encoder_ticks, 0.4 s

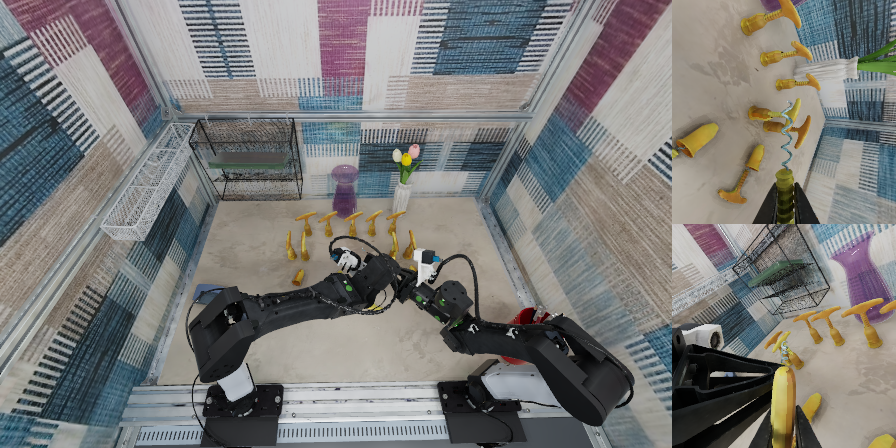R joints 31 75 12 62 -13 33, 284 -85 191, 71 71 -2, 58 -60 -55, 12. L joints -61 96 68 -10 -34 -100, 306 -54 195, 80 -30 -53, 40 -40 83, 10. Camera -113 60 883, 63 0 -78, -1 -100 -1
2405,2896,2189,2755,1896,2421,12,1350,3139,2820,1936,1656,912,10

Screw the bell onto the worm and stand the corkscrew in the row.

2405,2896,2189,2755,1896,2421,0,1349,3140,2821,1934,1672,917,36
